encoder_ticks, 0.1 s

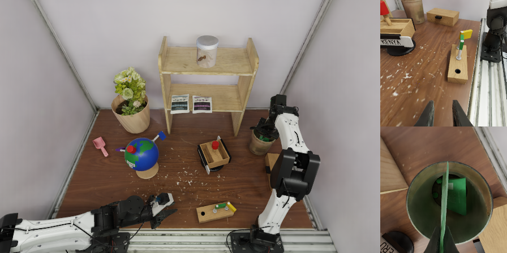R joints -12 108 100 -59 0 19, 434 -397 151, 33 -6 -94, -49 -86 -12, 2. L joints -70 47 14 7 -1 0, 101 26 120, 31 -85 -43, -94 -34 -1, 25. Camera -125 -42 883, 64 0 -77, 0 -100 0
1909,3282,3182,1378,2042,2259,2,1246,2581,2212,2127,2038,2048,25

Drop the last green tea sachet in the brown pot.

1909,3282,3182,1378,2042,2259,32,1246,2581,2212,2127,2038,2048,26
